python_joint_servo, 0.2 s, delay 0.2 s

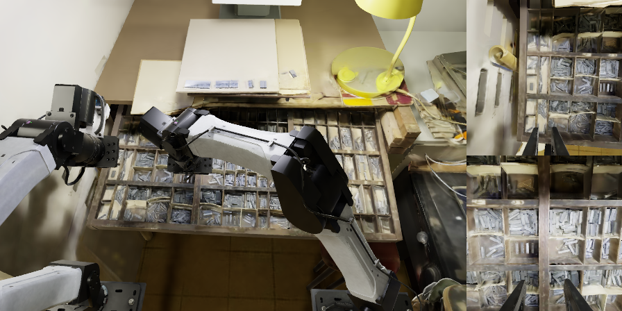R joints 57 131 111 -57 19 55, 317 96 92, 39 0 -92, 0 -100 0, 39. L joints -3 67 51 -45 -6 -2, 287 293 169, 49 8 -87, 3 -100 -8, 15. Camera -104 -12 736, 58 1 -82, 3 -100 1
right.servo_j([0.996, 2.280, 1.942, -1.003, 0.340, 0.953])
right.gripper.move(0.039)
left.servo_j([-0.049, 1.165, 0.897, -0.794, -0.108, -0.039])
left.gripper.move(0.015)

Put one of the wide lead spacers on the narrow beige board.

right.servo_j([0.984, 2.479, 2.232, -1.140, 0.284, 0.948])
right.gripper.move(0.038)
left.servo_j([0.028, 1.209, 0.697, -0.489, -0.088, 0.051])
